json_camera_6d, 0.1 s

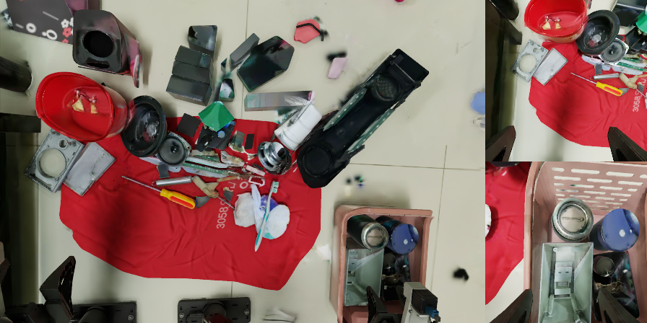R 311 285 565, -1 -54 84, 100 1 2, 65. L -305 155 383, -8 -52 85, 100 0 9, 92. Camera 693, 9 7 -99
{"right": {"position": [0.311, 0.285, 0.565], "rotation": [0.019, -0.844, -0.536, 1.000, 0.010, 0.020], "gripper": 0.065}, "left": {"position": [-0.305, 0.155, 0.383], "rotation": [0.049, -0.852, -0.521, 0.996, 0.001, 0.091], "gripper": 0.092}}

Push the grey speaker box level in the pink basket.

{"right": {"position": [0.315, 0.295, 0.513], "rotation": [-0.048, -0.807, -0.588, 0.996, 0.008, -0.094], "gripper": 0.092}, "left": {"position": [-0.304, 0.155, 0.383], "rotation": [0.049, -0.852, -0.521, 0.996, 0.001, 0.091], "gripper": 0.092}}
